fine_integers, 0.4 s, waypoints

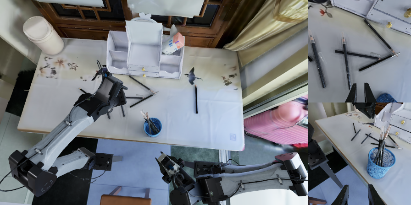R 46 -27 166, 59 69 -42, 76 -65 1, 30. L 299 179 150, 47 -9 -88, 24 -95 22, 13. Camera 51 0 885, 30 2 -95, 8 -100 0
4579,-2735,16610,-21075,-9774,-13603,2992,29913,17903,15047,28661,4319,6939,1322

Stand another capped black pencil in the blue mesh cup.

4579,-2735,16610,-21076,-9776,-13605,2972,37307,21869,8311,30115,5243,2871,3008
